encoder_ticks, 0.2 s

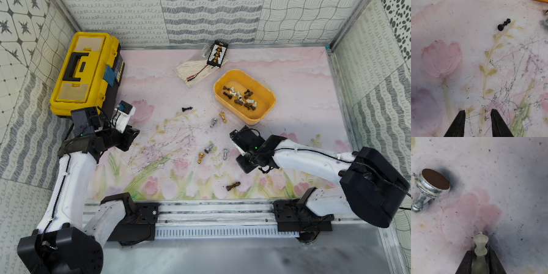R joints 47 85 39 -32 3 11, 183 -120 16, 16 11 -98, 57 -82 0, 17. L joints 10 60 39 -38 23 34, 267 285 130, 54 -32 -77, -50 -86 1, 27. Camera -36 24 838, 36 1 -93, -1 -100 -2
2578,3014,2493,1681,2085,2178,17,2165,2730,2496,1620,2311,2436,27

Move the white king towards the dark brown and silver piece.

2575,3017,2496,1676,2081,2176,32,2165,2730,2496,1620,2311,2436,27
